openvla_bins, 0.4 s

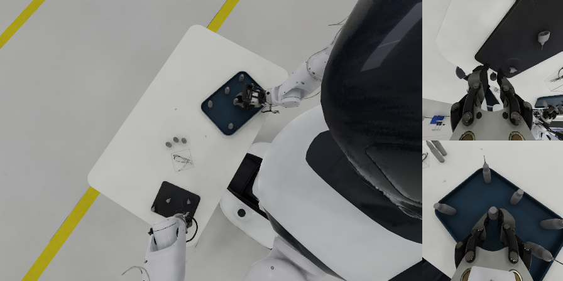R 128 -190 979, -85 2 53, 9 -98 18, 20. L -114 336 872, 8 16 98, -33 -93 18, 14. Camera 972, 0 -18 -98

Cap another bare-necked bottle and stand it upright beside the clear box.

104 144 100 128 126 113 0 130 105 88 127 144 211 0
